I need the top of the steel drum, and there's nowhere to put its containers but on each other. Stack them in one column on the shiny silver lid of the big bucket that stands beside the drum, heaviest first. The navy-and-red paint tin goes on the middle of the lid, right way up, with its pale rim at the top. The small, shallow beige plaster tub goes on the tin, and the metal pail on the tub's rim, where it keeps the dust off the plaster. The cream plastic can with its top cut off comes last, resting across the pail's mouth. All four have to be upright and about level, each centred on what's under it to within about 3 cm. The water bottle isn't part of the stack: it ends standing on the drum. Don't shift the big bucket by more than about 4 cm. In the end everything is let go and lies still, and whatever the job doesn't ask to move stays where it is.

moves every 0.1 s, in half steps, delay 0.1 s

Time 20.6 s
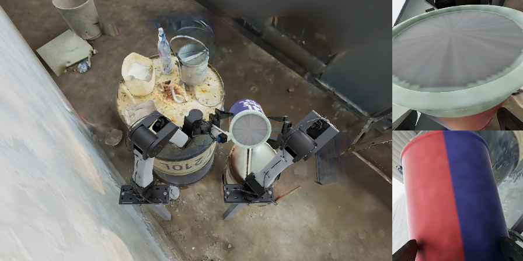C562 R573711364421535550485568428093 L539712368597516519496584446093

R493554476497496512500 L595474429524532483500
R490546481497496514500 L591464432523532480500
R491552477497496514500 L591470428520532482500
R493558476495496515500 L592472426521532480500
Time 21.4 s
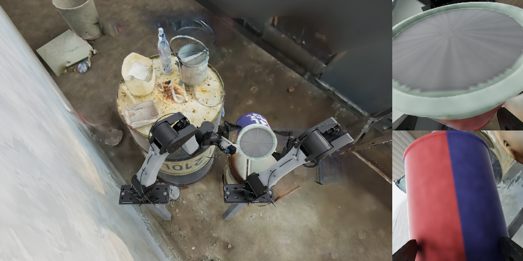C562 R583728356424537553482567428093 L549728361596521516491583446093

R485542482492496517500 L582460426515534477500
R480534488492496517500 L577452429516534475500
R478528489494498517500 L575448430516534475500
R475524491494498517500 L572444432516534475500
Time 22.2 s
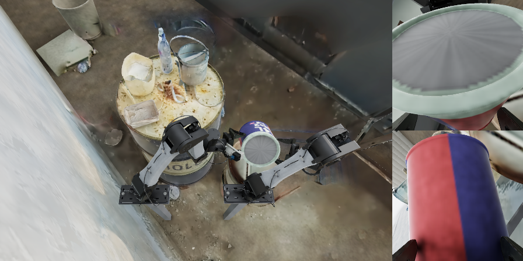C562 R588738352425539554481565426093 L555737357596523514489582444093

R470516498495498521500 L567436435516532475500
R467510499495500521500 L565430436516532475500
R465504503495500521500 L563424438518532473500
R462502504497498522500 L560422441518532473500
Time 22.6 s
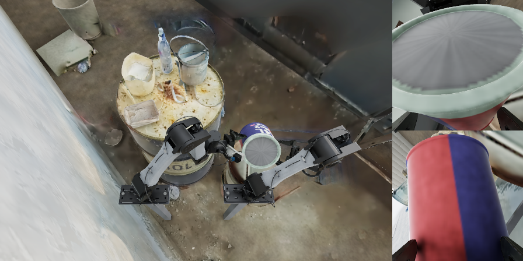C562 R589740351425540553481564426093 L556739356596523513489582443093

R460500504497498522500 L560422441518532473500
R462500504497498522500 L560422441518532473500
R460500504497498522500 L559422443518532473500
R460500504497498522500 L560422441518532473500
R460500504497498522500 L560422441518532473500
R460500504497498522500 L560422441518532473500
R462508498493498523500 L562428440514532472500
R461516492491496523500 L567434437512532474500
R465526484486496526500 L573444430508532473500
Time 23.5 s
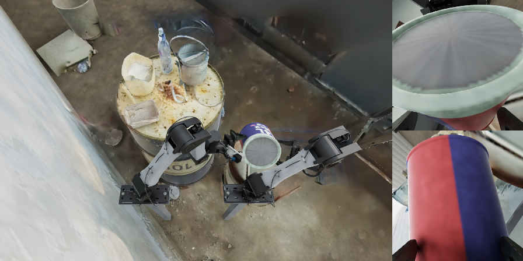C562 R590740351426540554481564426093 L556740356597523513489582443093

R466534478482496527500 L575448426502532472500
R469536475476496527500 L579452421494534470500
R469534473469498530500 L579452417488538469500
R469510481465498527500 L574438424483538466500
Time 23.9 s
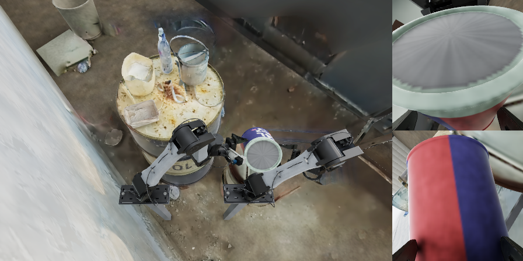C562 R592746348426543551481560422093 L559745352597523510488578438093

R468490489464498525500 L566424430481536465500
R459478499463498527500 L558412441479534465500
R457470509463498527500 L555404453479532465500
R455472517463500527500 L553406464481528465500
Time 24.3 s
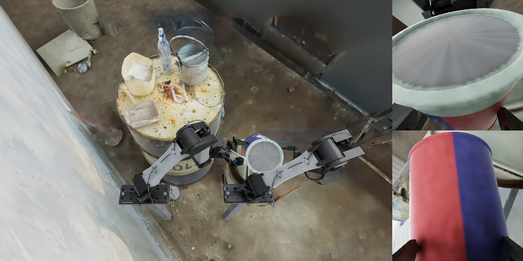C562 R594748345425550543482547414093 L560748349598521504489567426093

R453476520462502526500 L549410474481526465500
R449482520461506528500 L546416475479526467500
R449486520461508528500 L546420477479526467500
R449490520461508530500 L548422478480524469500
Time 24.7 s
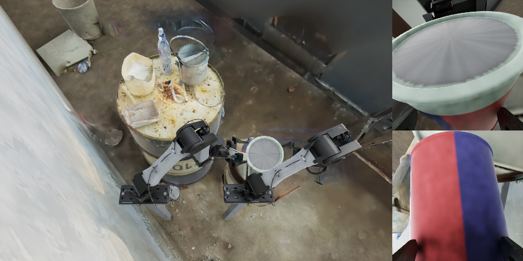C562 R594747346425557533484532407093 L560749350598519500490553416093

R448492522461508530500 L547422480480522469500
R444496523463510531500 L547422482484522470500
R440498520466510534500 L547422484488522471500
R441498518474512535500 L547418482496520471500
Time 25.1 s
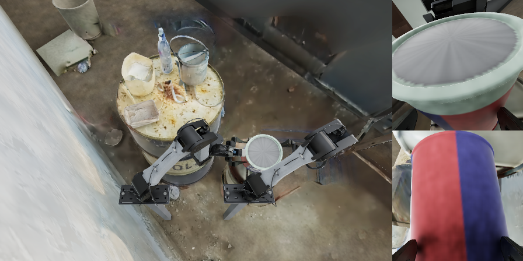C562 R594748347425562523485517403093 L560751350598517497491538408093

R439500517476512536500 L549418482500518471500
R437504517475512538500 L547420484502518472500
R435502517479512538500 L546420485504518472500
R435502519482512537500 L548418488508518471500
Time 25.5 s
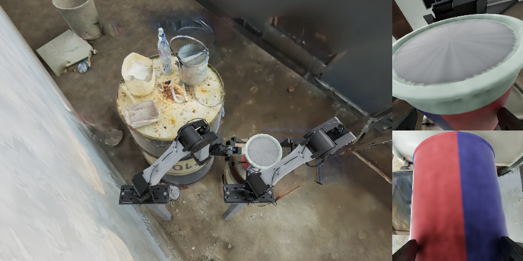C562 R594750348425564517485509402093 L560752351598517496491529405093

R437498519484512535500 L550418488510516472500
R437496519486512536500 L550416488513516470500
R437494517488512534500 L550414488515516470500
R435494517490512535500 L548412486517516471500
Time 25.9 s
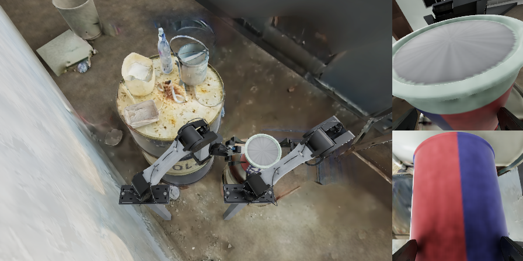C562 R594751348425564515485505401093 L560753351598517495491526404093

R435492517490512535500 L548410486517516471500
R435492517490512535500 L548412486517516471500
R435492517492512535500 L548410486519516471500
R435492517492512535500 L550410486519516471500
R437492517492512535500 L550410486519516471500
